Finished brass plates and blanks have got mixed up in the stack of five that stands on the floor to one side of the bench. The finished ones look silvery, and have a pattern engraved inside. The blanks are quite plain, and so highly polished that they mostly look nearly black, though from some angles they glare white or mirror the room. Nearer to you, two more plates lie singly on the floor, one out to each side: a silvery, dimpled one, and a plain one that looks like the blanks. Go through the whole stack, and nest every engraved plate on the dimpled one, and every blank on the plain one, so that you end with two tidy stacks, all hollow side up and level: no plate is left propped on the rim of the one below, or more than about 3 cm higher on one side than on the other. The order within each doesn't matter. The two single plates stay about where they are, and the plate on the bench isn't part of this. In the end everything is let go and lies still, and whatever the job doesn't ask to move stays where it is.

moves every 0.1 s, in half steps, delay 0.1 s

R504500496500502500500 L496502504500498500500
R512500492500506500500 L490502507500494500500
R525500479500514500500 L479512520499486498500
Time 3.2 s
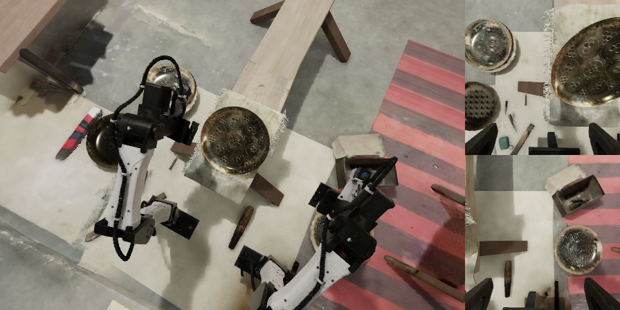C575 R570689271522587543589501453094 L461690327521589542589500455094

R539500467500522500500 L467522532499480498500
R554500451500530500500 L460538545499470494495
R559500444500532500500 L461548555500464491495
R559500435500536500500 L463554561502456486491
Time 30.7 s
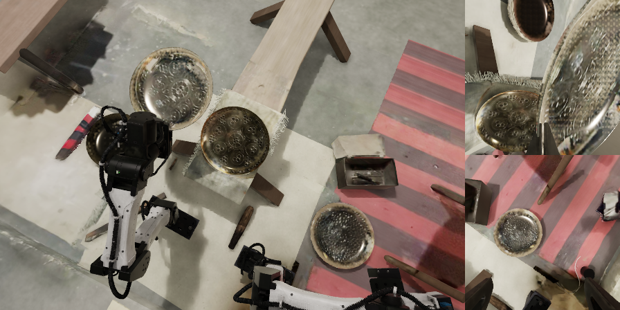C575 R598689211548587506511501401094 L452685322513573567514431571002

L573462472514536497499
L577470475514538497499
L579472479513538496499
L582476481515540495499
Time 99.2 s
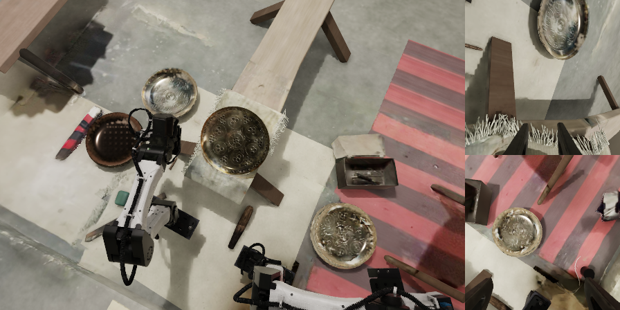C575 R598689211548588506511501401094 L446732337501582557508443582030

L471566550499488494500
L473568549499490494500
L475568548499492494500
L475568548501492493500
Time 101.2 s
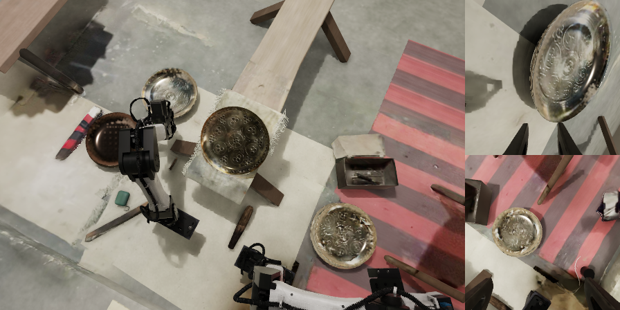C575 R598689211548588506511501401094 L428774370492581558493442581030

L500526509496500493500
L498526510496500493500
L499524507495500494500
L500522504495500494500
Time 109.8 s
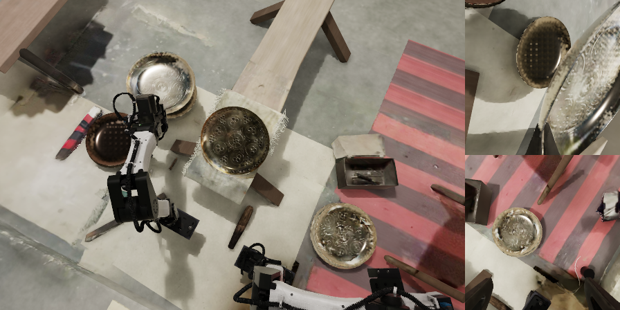C575 R598689211548588506511501401094 L429741360493578562493438578002

L527328455530502498499
L520354481530500498499
L522344482532502497499
L526334476534504496499
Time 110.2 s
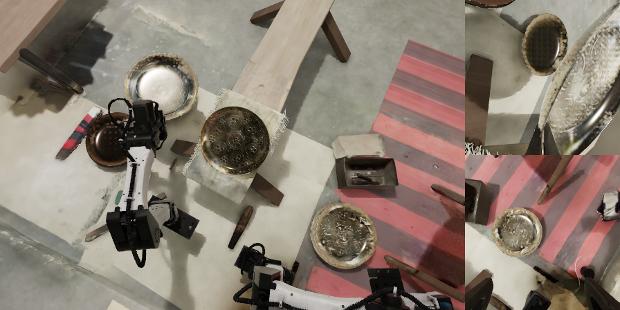C575 R598689211548588506511501401094 L433725347496578562496437578002

L521352485534502496499
L530336476538506495499
L538330468538508495499
L530354480534506496499
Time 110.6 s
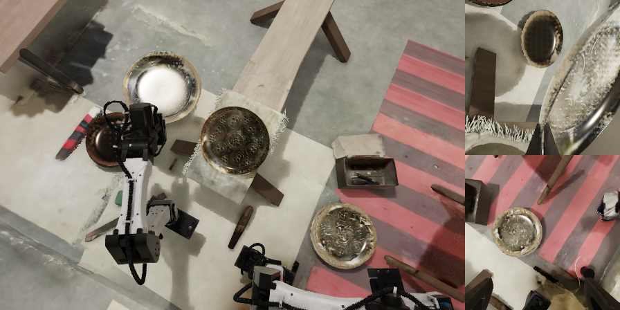C575 R598689211548588506511501401094 L436715340497577564498436577002

L540352473535510494499
L546354466535514494499
L552360461532518493499
L557360458534520492499
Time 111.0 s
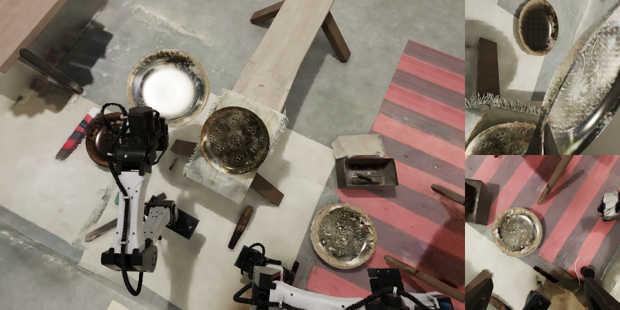C575 R598689211548588506511501401094 L444701331505576565506435576002

L558372464533522490499
L562384467532524488499
L564398468530528487499
L569406468529530486499
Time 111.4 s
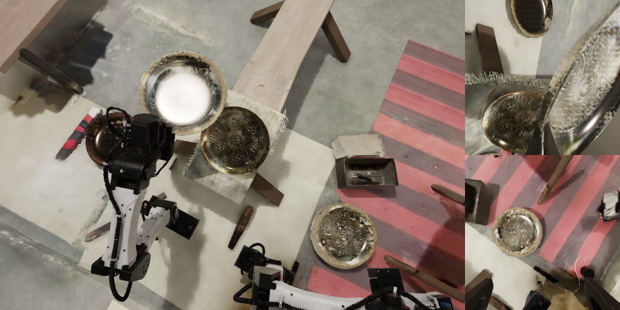C575 R598689211548588506511501401094 L453691322515575565518433572002

L573412468530534483499
L577414470531536482499
L581420470530538480499
L585424473530538479499
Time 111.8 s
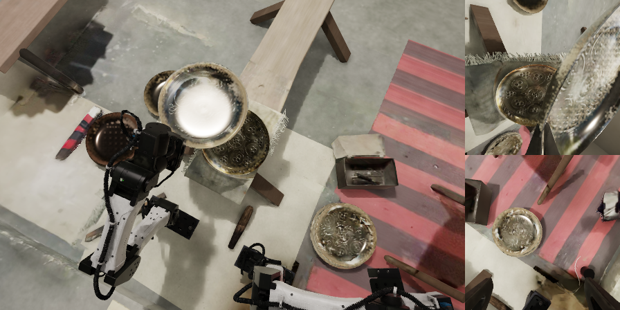C575 R598689211548588506511501401094 L464689313529576559533434568002

L586430475529538477499
L586434475528538475499
L586440475524536472499
L588448474521536471499
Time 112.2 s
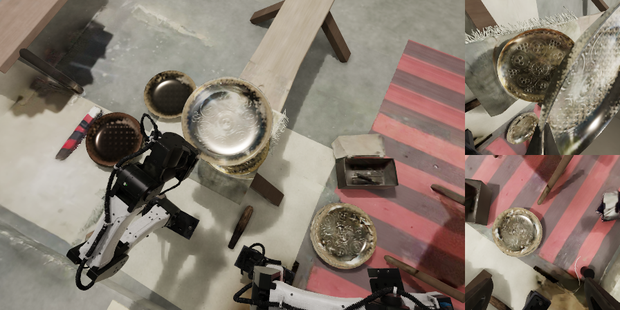C575 R598689211548588506511501401094 L475689304543575550549434557002

L590456475520534472499
L597458476519534470499
L603452478519534466499
L607448482520532463499
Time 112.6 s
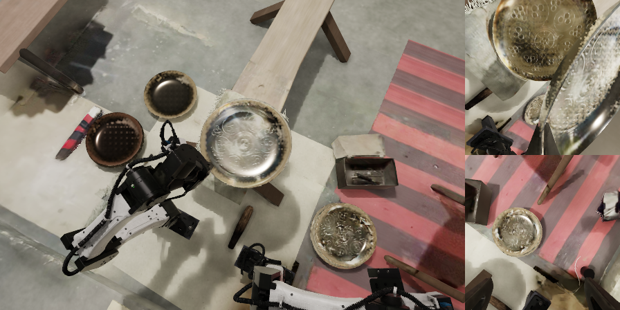C575 R598689211548588506511501401094 L484693294552578536563437545002

L613448484517528462499
L618452481515528463499
L623458481511526463499
L623462481509522464499
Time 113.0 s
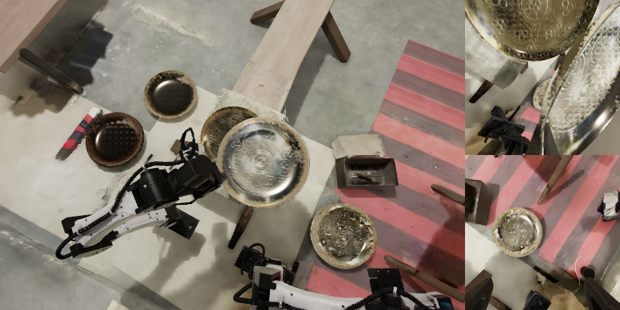C575 R598689211548588506511501401094 L494696286558577525571437531002

L623464483508520462499
L627464481508518462499
L630466482507516461499
L631466481504514460499
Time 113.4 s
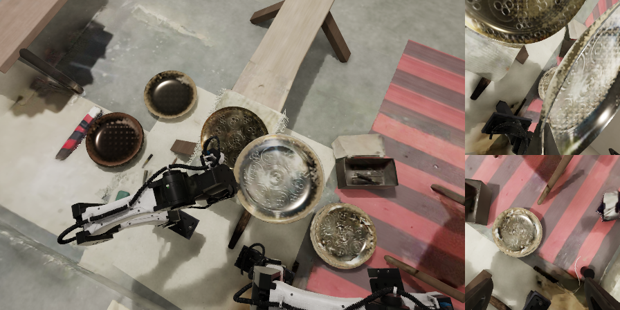C575 R598689211548588506511501401094 L505701280559579515576439521002

L632470483504510460499
L632472483503510461499
L631472481501508462499
L632474483501506462499
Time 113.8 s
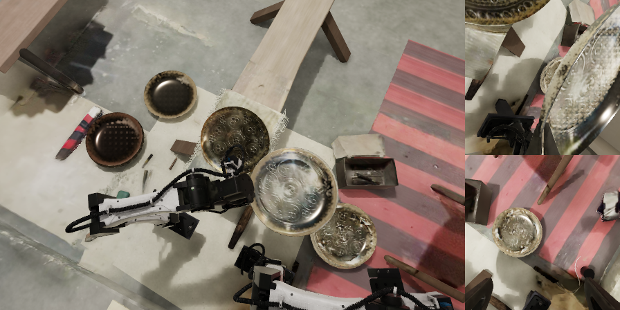C575 R598689211548588506511501401094 L516708275559580509579440513002

L633476480500506460499
L632478479498504461499
L632480479498504461499
L632482479498502461499
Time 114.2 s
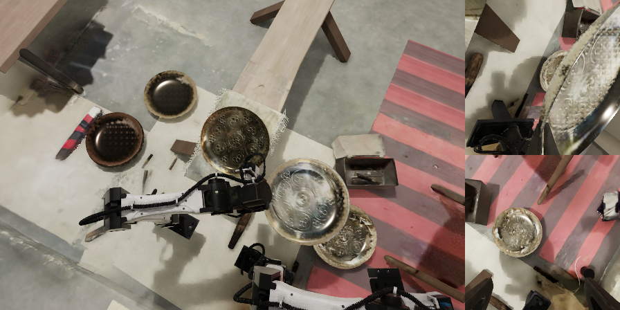C575 R598689211548588506511501401094 L526715271558581505581441508002

L632482479496502462499
L632482479496500462499
L632480479496500462499
L634476478496500462499
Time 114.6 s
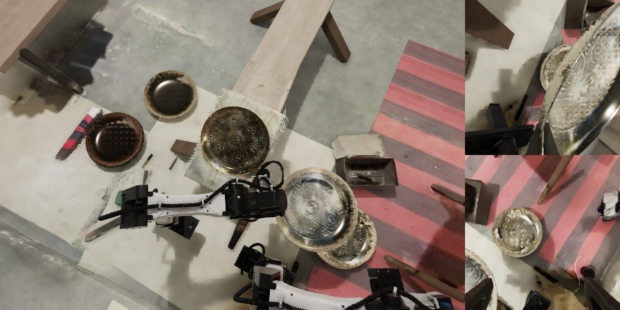C575 R598689211548588506511501401094 L537726267556583501583444504002

L639470478496500460499
L645462477496500457499
L631438484496498453499
L630434482496498451499
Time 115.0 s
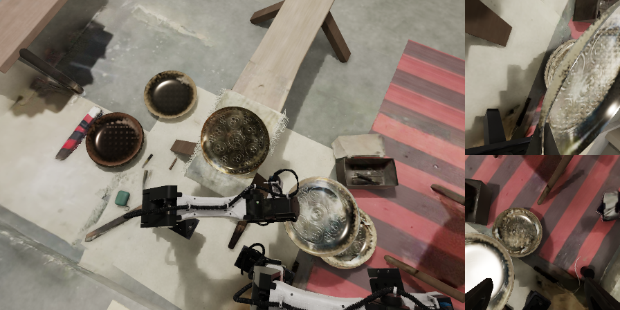C575 R598689211548588506511501401094 L546738263552586499586448500002

L633440480495496453499
L644456475494498456499
L647470471495498458499
L641476470494498461499
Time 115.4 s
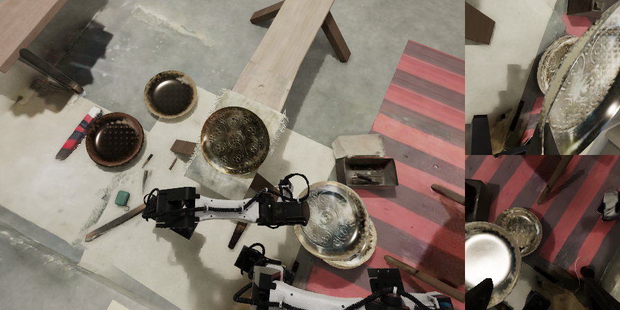C575 R598689211548588506511501401094 L555742260553584498584446498002

L639476469494498461499
L641472470493498459499
L642472471492496457499
L644472470492496457499
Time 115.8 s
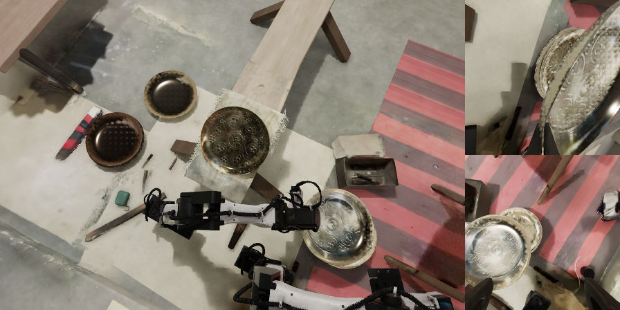C575 R598689211548588506511501401094 L565753256551586496586449496002

L641472470493496459499
L620456476493496459499
L612454478493496459499
L605452481493494459499
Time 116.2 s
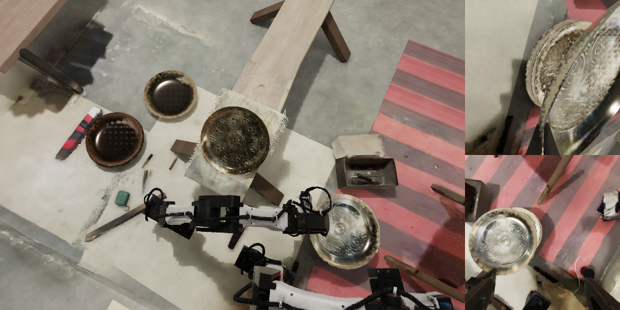C575 R598689211548588506511501401094 L573761253552586495585448494002

L612454482491494460499
L606452483491494460499
L597450483492494462499
L590446484492494462499
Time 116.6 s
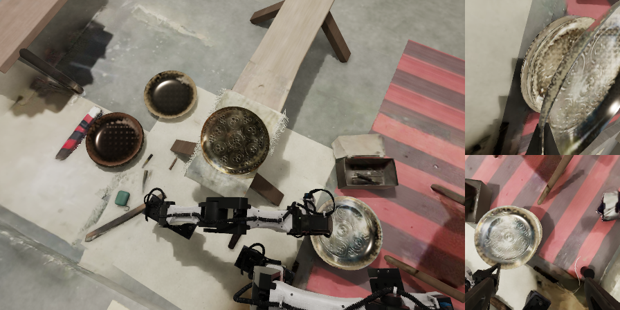C575 R598689211548588506511501401094 L578765252552585495585448494002

L590442484491494460499
L590442484491494460499
L589440485491494460499
L589440485491494460499
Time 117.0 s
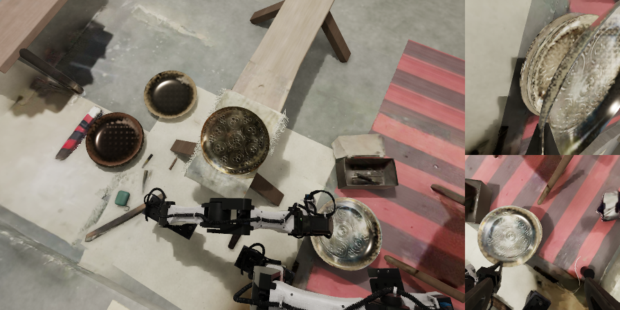C575 R598689211548588506511501401094 L579769251552585494585448493002

L589440485491494460499
L587436486491494460499
L584430485492494462499
L582426486492494462499
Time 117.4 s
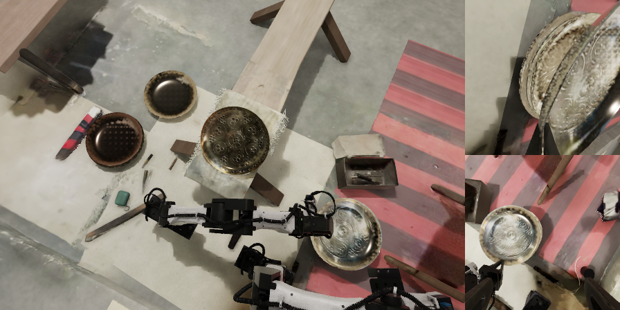C575 R598689211548588506511501401094 L580771251552585494585448493002

L582424486492494462499
L579426487492494462499
L575430489493494463499
L575432489493494463499
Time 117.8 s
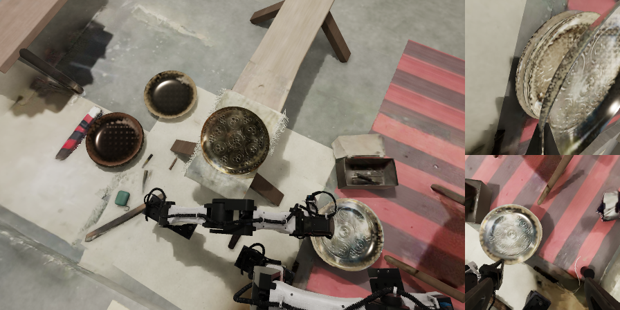C575 R598689211548588506511501401094 L581770251553585494584447493002

L575432489493492463499
L567452487490492467499
L561474483487492470499
L563496479485492470499
L564514477482492469499
L566520476484490468499
L567520473483492466499
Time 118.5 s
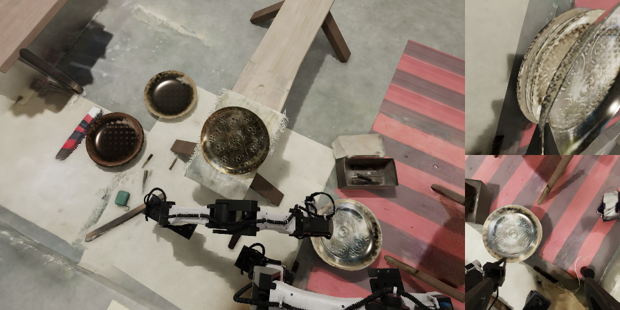C575 R598689211548588506511501401094 L582775250553585494585447495002

L564514477486492467499
L500500500500500500499
hold
L496496500
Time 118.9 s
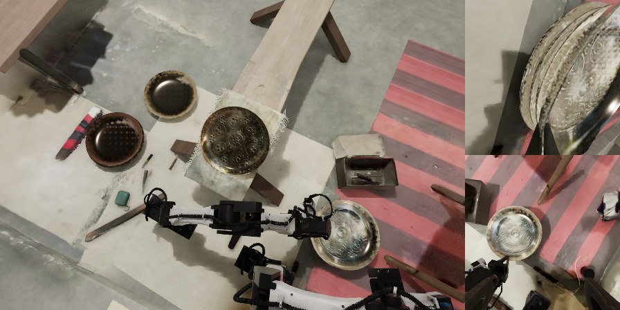C575 R598689211548588506511501401094 L583781249554584493584446496003

L497496499
L497496499
L498496501
L504512500497496499499
